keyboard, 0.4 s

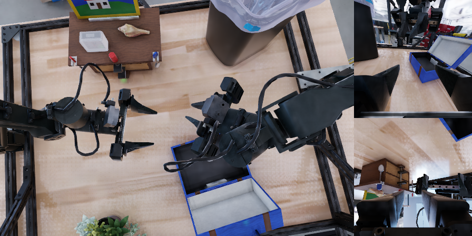R 39 523 107, -71 62 34, -44 -1 -90, 29. L -67 581 78, 98 16 -9, -7 -13 -99, 78. Camera 697, 0 98 18, 100 0 0

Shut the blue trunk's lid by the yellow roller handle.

R> d44 r31 s92 k3 q12 l4 z5 L> a39 f3 s47 i6 e28 j4
